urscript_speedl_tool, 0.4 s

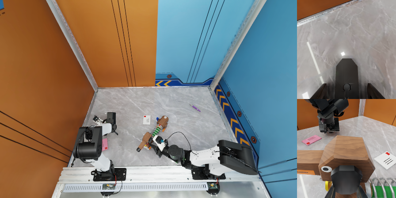R 9 779 272, -79 25 56, 58 1 81, 31. L -370 878 422, -63 71 32, 46 1 89, 57. Camera 892, -1 78 63, 100 2 0

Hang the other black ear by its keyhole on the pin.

speedl(in_tool([0.000, 0.000, 0.000, 0.00, 0.00, 0.00]), a=5) # right
rq_move(255) # right
speedl(in_tool([-0.001, 0.001, 0.000, 0.00, 0.00, 0.01]), a=5) # left
rq_move(110) # left
